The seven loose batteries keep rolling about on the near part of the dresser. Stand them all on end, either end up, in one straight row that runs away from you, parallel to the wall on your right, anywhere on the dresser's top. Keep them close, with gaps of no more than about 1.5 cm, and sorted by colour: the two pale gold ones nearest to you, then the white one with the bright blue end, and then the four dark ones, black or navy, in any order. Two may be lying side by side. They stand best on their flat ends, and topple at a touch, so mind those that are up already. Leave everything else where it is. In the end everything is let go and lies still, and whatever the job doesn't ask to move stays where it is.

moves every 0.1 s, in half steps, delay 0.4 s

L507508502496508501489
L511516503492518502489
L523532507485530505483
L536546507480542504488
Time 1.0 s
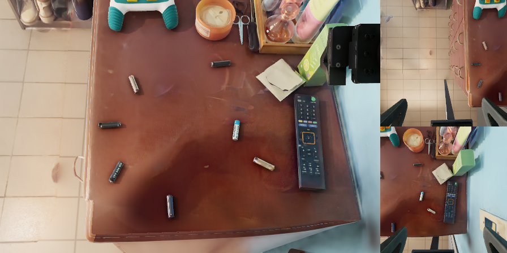C567 R565605323499588547600499505094 L429604315500588547600498503094

L551564509476550504483
L557572507474552504489
L545552504482540502494
L544550507484540503489
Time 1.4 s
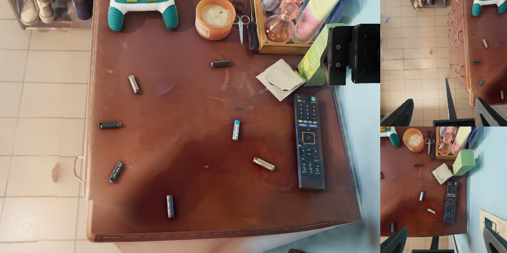C567 R565605323499588547600499505094 L431607317503590543600500494073

L547554510486542502489
L541546510488536502494
L544554513487538504489
L545558515487540506489
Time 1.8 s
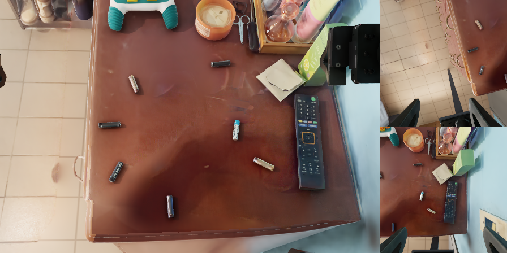C567 R565605323499588547600499505094 L437615318508595531597500476059

L539548511489536506494
L537556511486536509488
L538560513487540511489
L534550508488534510494
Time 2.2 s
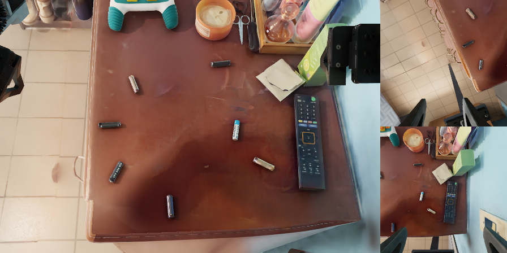C567 R565605323499588547600499505094 L444624319511597522590499457041

L536558507487536511500
L537560509487540512500
L530550507488534510500
L533558506487536512500
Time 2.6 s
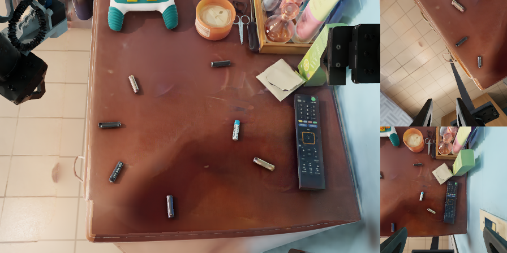C567 R565605323499588547600499505094 L450631321511598515583499444030

L534562508486540515500
L528552504490534514500
L533562504486538515500
L532562507488540516500
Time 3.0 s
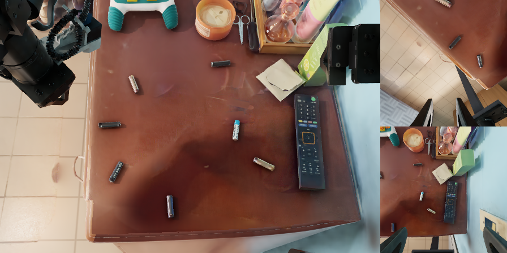C567 R565605323499588547600499505094 L456639323509599508572499431030

L526552502490534514500
L531558505490538516500
L527556506491538518500
L524552503490534516500
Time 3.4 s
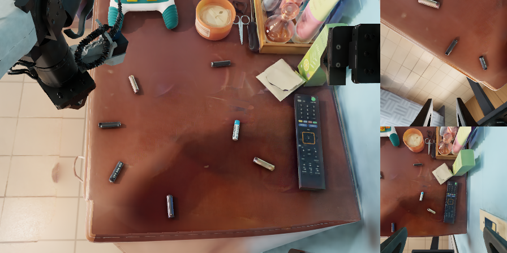C567 R565605323499588547600499505094 L462649326502600502558500419030

L521550502488534516500
L516540503492532515500
L514536504493532517500
L512526505494526513500
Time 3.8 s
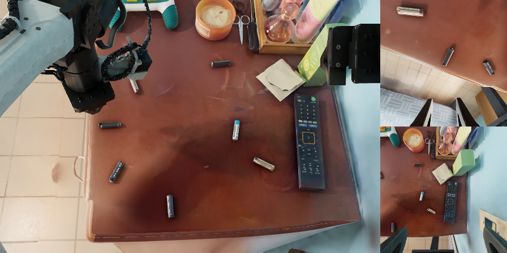C567 R565605323499588547600499505094 L467657327497600499545500411030

L508520504495526512500
L506514506497524511500
L506514504497524511500
L507516502495522512500
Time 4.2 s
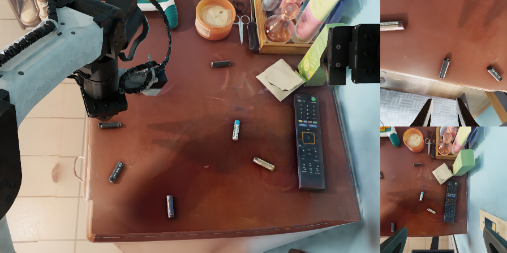C567 R565605323499588547600499505094 L470664327490599496532499405030

L505514503495520510500
L503514501495520510500
L503512501495520510500
L502510499495518510500
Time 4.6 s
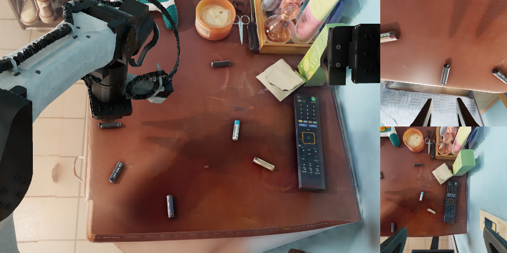C567 R565605323499588547600499505094 L471667328486599497523500403030

L499506498494514508500
L499502498494510506500
L497500497496508506500
L497500497496506506500
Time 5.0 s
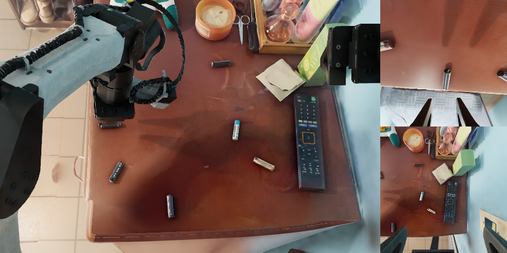C567 R565605323499588547600499505094 L472669329483598498516501401030

L497500497495506504500
L499500496495506504500
L498500492495504504500
L497498490495502504500
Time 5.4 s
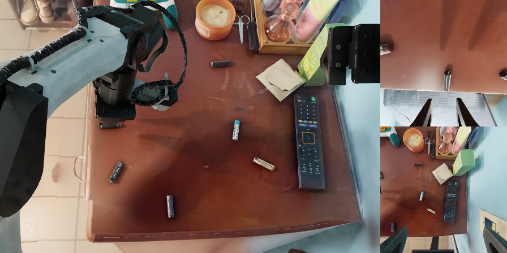C567 R565605323499588547600499505094 L472670329481598498514501401030

L496498489495500504500
L496500493
L496500495
L499500496
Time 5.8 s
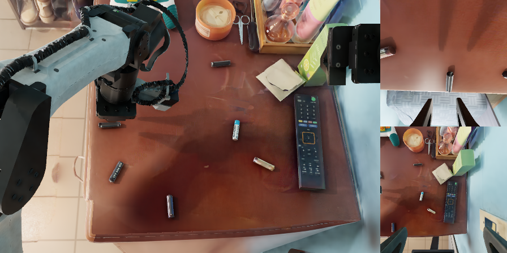C567 R565605323499588547600499505094 L473670330481598499511501401030

hold
hold
hold
hold
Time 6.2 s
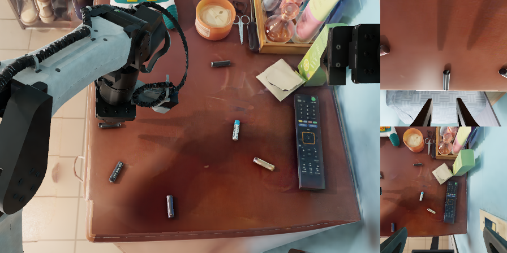C567 R565605323499588547600499505094 L472670328479598497511499401030

L502514499499502504500
L503530497501504508500
L503528497500504506500
L502532499501502508500
L498534501502500508500
L496536501502500508500
L499534503504500507500
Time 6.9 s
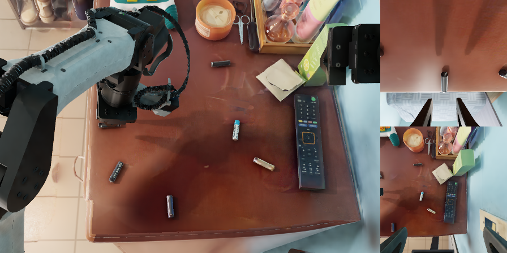C567 R565605323499588547600499505094 L472671328477597496509498400030

L496532501504498505500
L496530499502496506500
L495532497501496504500
L495532497
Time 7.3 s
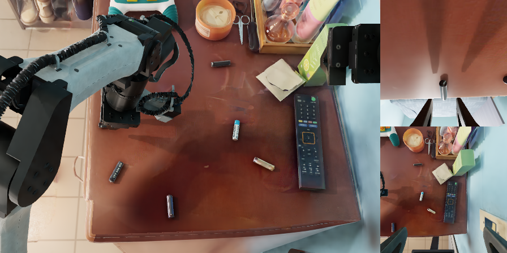C567 R565605323499588547600499505094 L473674328473596496507497400030

L497530499503496503500
L497526499
L497522497
L497516497
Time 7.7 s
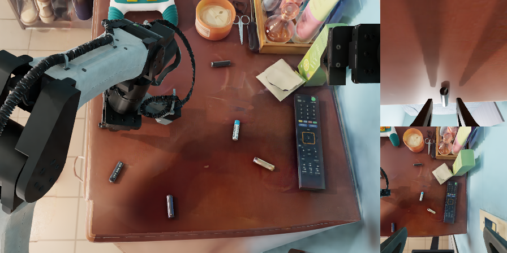C567 R565605323499588547600499505094 L473677328470595496507497400030

L496514495
L496514495
L496514495
L497512497
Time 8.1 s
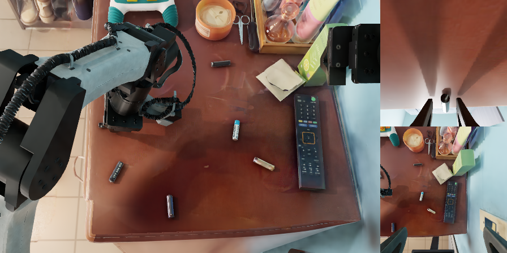C567 R565605323499588547600499505094 L473679328470595496507498400030

L497510499
L497510499
L499510498
L499510498
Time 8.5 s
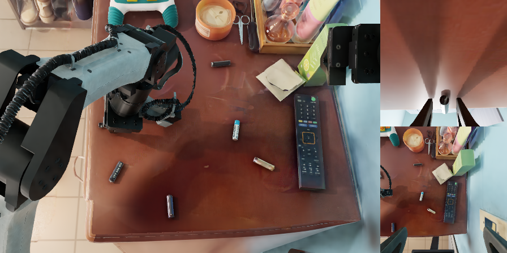C567 R565605323499588547600499505094 L473679328469595497507499400030

L499510498
L499508498
L499508498
L499510498
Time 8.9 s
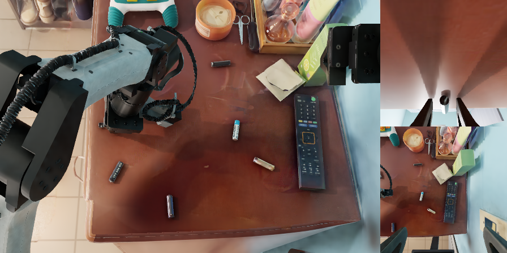C567 R565605323499588547600499505094 L473679328468595497507500400030

L499508498
L501510497
L501506497
L499502498
L499502498499500496470
L501502497499500496470
L501502497499500496489
L501502497499500496491
L501502497499500496491
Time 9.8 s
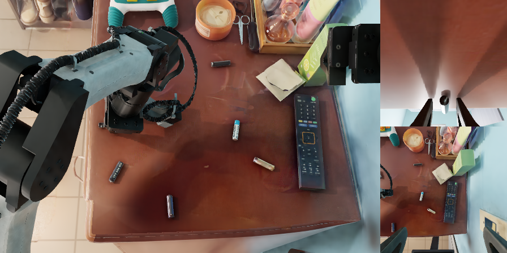C567 R565605323499588547600499505094 L473679328467594498507500400020

L501502497499500496491
L501486497499500492491
L501470497499500490491
L504466499500498479491
L506462500501500470491
L511456501502500455491
L517450507506502446491
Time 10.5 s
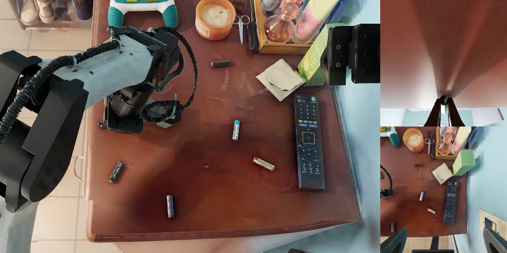C567 R565605323499588547600499505094 L472679328467594498507500400009

L526444515510502438491
L533440519510502434491
L540440521512502433491
L545440521514502432491
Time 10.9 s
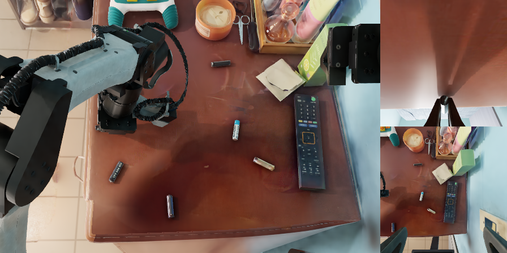C567 R565605323499588547600499505094 L471678326477597495510497401009

L548440520516500432491
L550438524518498431491
L551436528520496431491
L552434532522494430491
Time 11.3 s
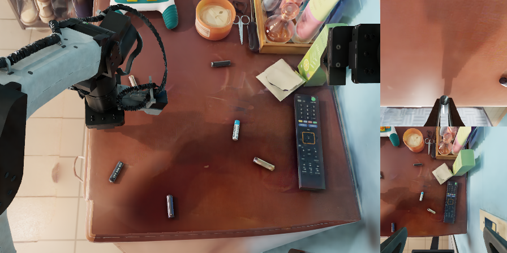C567 R565605323499588547600499505094 L472675327504600496514495401009

L555434533524492431491
L553430535526490431491
L554426537529484432491
L551424542529480434491
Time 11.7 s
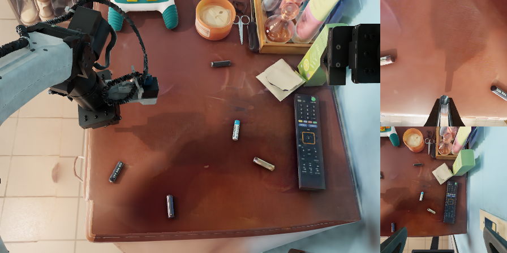C567 R565605323499588547600499505094 L475672327530595499519493402009

L551420547532476435491
L550416551534472437491
L547412554537468440491
L545406557539466444491
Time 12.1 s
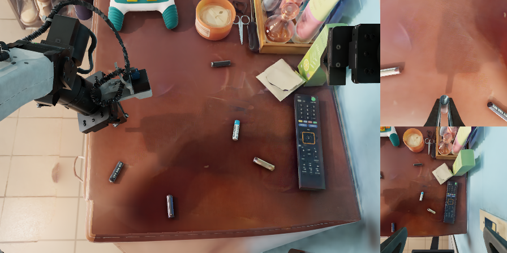C567 R565605323499588547600499505094 L479671328553584507525492404010

L545402563542462447491
L544398566545460450491
L545402563547458456491
L540404567547452464491
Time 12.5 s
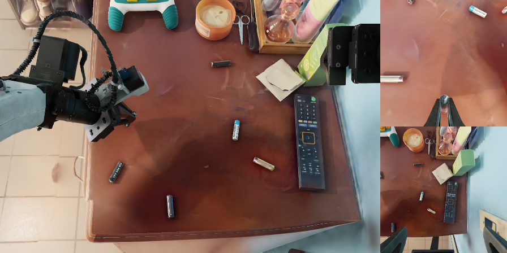C567 R565605323499588547600499505094 L483671329567570523540491409010

L533410571547448470491
L528416573548442472491
L521432573545438477491
L516450569538436480491
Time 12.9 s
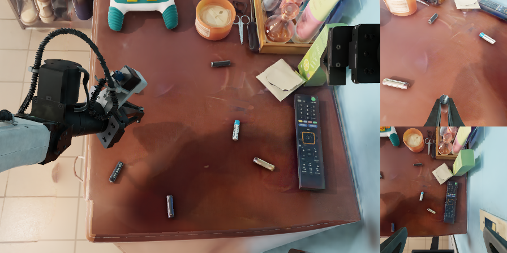C567 R565605323499588547600499505094 L488670331571557542557490418010

L511456566534438483491
L508456565534438483491
L507454563531446486491
L509454560529454485491
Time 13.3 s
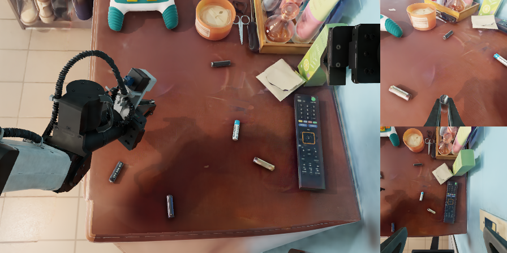C567 R565605323499588547600499505094 L494669334560548564574496433010

L506444557527466485491
L508450552523478486491
L513454546521486487491
L518456543519492488491
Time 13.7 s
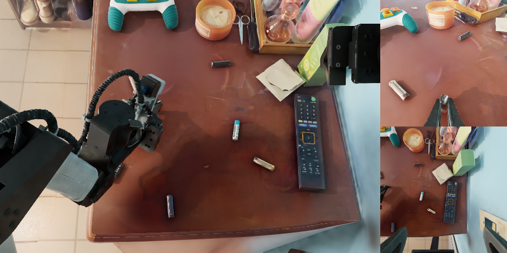C567 R565605323499588547600499505094 L496674338544544578587500451010

L521458539517494488491
L522464535515496489491
L521464533516498491491
L520466529516498491491
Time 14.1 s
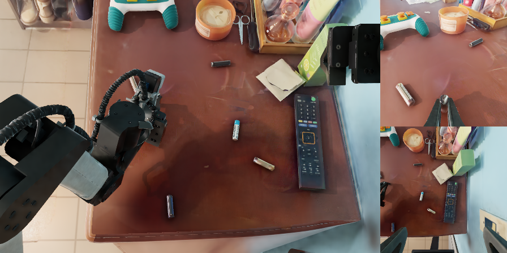C567 R565605323499588547600499505094 L496674342536541584592501460010

L519470527514498491491
L517474526512498492491
L517476526512498492491
L516476522510498493491
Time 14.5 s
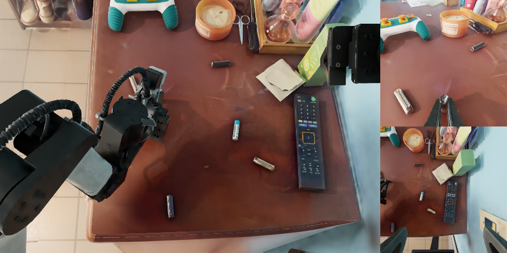C567 R565605323499588547600499505094 L497674344535539585592500462010

L515476520511498494491
L512476519509498495491
L512476519509498495491
L512476519509500495491
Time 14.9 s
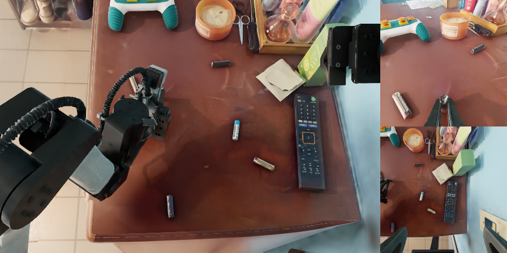C567 R565605323499588547600499505094 L498674345535537586592500462010

L512476519509500495491
L511476515509500495491
L508476512507500496491
L507478508507500496491
L506482506505500496491
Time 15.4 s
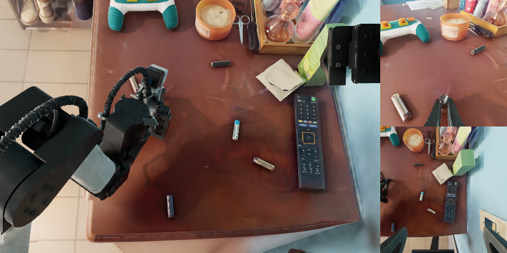C567 R565605323499588547600499505094 L498674346535536586593500462010

L504484505505500496491
L501486504
L501486504
L501488504
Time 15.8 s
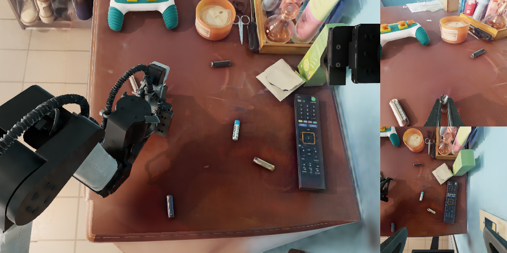C567 R565605323499588547600499505094 L499673347536535587593500462010

L501488504
L501490502
L501492502
L501494502
L500496500
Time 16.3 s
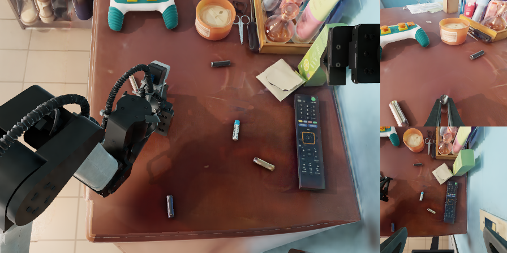C567 R565605323499588547600499505094 L499672347536534587593500462010

hold
hold
hold
hold
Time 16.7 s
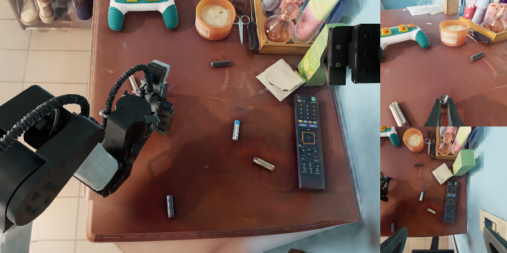C567 R565605323499588547600499505094 L499672347536533587593499462010

L500500506
L499504511
L499504511
L501514508
L499524504
L499532503
L498540501
L497538499495500504491
L497530499
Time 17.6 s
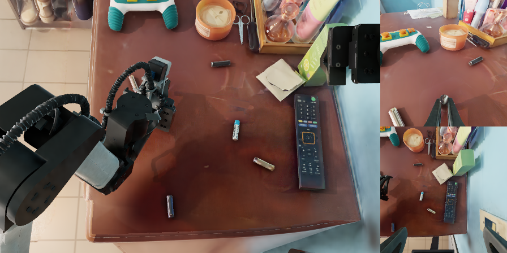C567 R565605323499588547600499505094 L500670349536531588592499462010

L497524499
L497522499
L496524499
L497524497
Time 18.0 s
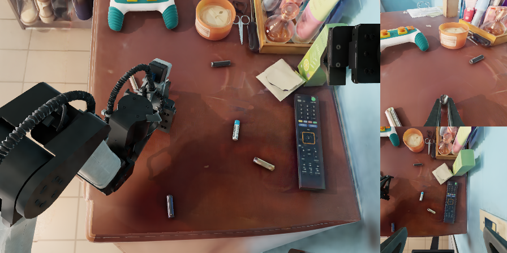C567 R565605323499588547600499505094 L500672349536531588592499462010

L497516499
L497508499
L497508499
L497508499
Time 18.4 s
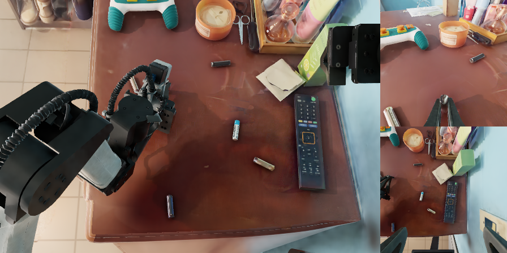C567 R565605323499588547600499505094 L500673349536532588592499462010

L497508499
L497506499
L497506499
L497506499
L497506499
L497506499
L499506496
L499506496498500501531
L497506497498500501531
L499506496498500501523
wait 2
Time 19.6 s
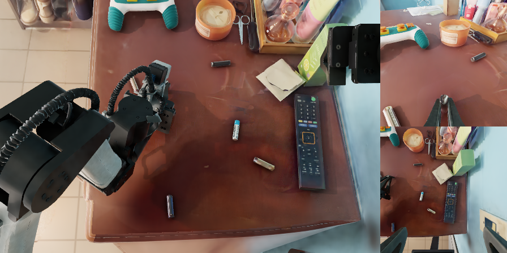C567 R565605323499588547600499505094 L500674349536531588593499462013

hold
hold
hold
hold
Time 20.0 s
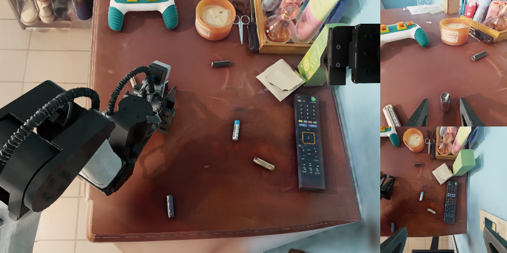C567 R565605323499588547600499505094 L500675349536532588593499462039

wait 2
L496492489
L491486478
L487464466
L487432464
L491414473499500498500
L495424478490500501500
L488452468472500511500
L481480454457500518500
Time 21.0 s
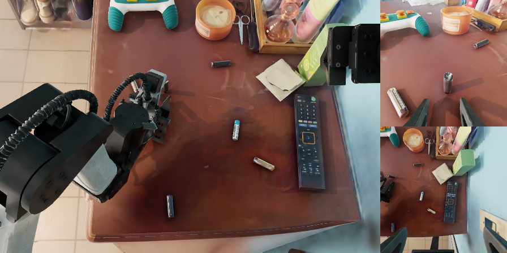C567 R565605323499588547600499505094 L497677344535537586593500462039

L476496445448500521500
L477498442444500522500
L474502439442500523495
L472504431440502523495
